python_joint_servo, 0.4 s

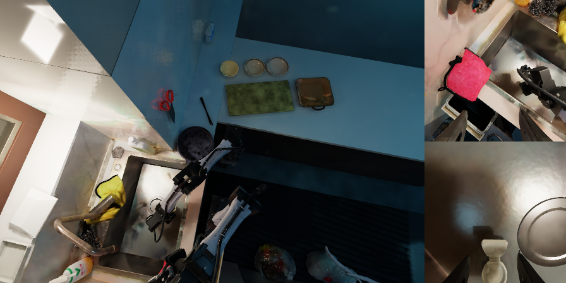R joints 57 162 119 -34 0 -4, 294 261 -162, 11 20 -97, 87 -49 0, 50. L joints 61 58 73 -73 15 21, 147 380 259, 47 33 -82, 59 -81 1, 57. Camera 55 106 1088, 6 -26 -96, -98 -21 0
right.servo_j([0.993, 2.822, 2.068, -0.595, -0.008, -0.065])
right.gripper.move(0.050)
left.servo_j([1.058, 1.020, 1.280, -1.276, 0.254, 0.359])
left.gripper.move(0.057)

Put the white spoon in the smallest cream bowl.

right.servo_j([0.994, 2.881, 2.095, -0.556, -0.008, -0.061])
right.gripper.move(0.051)
left.gripper.move(0.058)
